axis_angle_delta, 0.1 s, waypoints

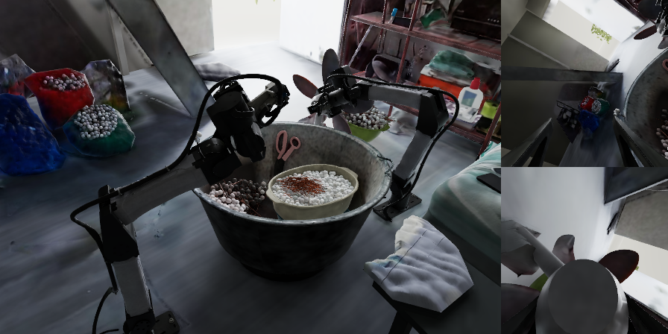R 411 -444 272, 82 -11 -56, 57 13 81, 78. L 95 140 564, 93 -37 8, -11 -47 -87, 80. Camera -609 543 935, 69 -44 -58, -53 -85 0

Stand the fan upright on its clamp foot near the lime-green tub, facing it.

right position: -0.3 0.2 0.0; rotation: 0.12 -0.61 0.78 1.9; gripper: 3.8
left position: 0.0 0.1 0.0; rotation: -0.90 -0.44 -0.01 0.4; gripper: 8.0
